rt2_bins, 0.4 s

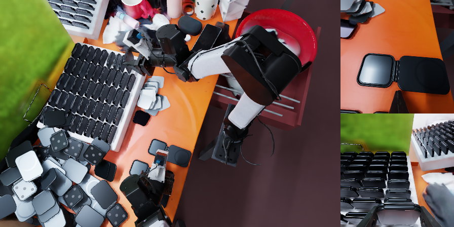R 415 -316 120, 93 9 -37, 9 -100 -2, 58. L 187 -38 15, 5 -77 -64, -99 -10 4, 0. Camera 146 7 770, 11 -28 -96, -93 -36 0

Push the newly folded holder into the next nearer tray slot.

0 129 128 117 128 128 128 128 118 125 140 129 113 116 255
